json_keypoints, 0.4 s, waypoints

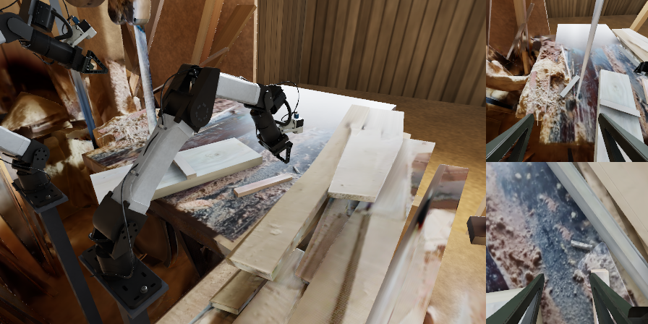R 569 -251 55, 41 -20 -89, -44 -90 0, 67. L 272 268 317, 85 -2 -53, -2 -100 1, 92. Camera -148 -677 485, 68 56 -48, 63 -77 0
{"right": {"points": [519.9, -226.7, 161.4, 588.0, -212.0, 54.6, 549.7, -289.8, 54.6]}, "left": {"points": [170.8, 269.7, 380.7, 271.3, 211.6, 317.0, 273.2, 323.7, 316.3]}}

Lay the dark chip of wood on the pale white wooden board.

{"right": {"points": [534.3, -245.7, 167.7, 610.5, -248.0, 65.2, 559.1, -318.9, 66.1]}, "left": {"points": [170.8, 269.7, 380.8, 271.4, 211.5, 317.2, 273.2, 323.7, 316.4]}}
